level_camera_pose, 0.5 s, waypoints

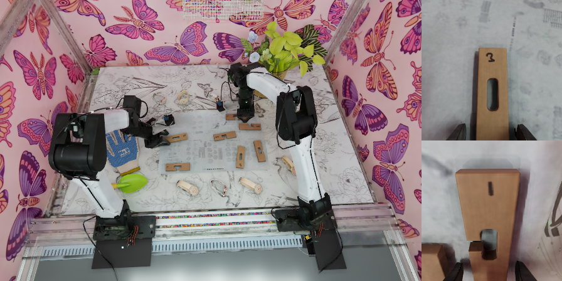R 149 809 569, 9 100 0, -2 1 100, 46. L -170 804 454, 61 78 15, 25 -1 -97, 45. Camera 825, 1 88 48, 100 -1 0
R537702392509600500498501600046 L458701363561578515525499403045

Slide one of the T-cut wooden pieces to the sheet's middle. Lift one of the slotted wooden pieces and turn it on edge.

R537702393509600499497501600015 L458701364562577514524499403015
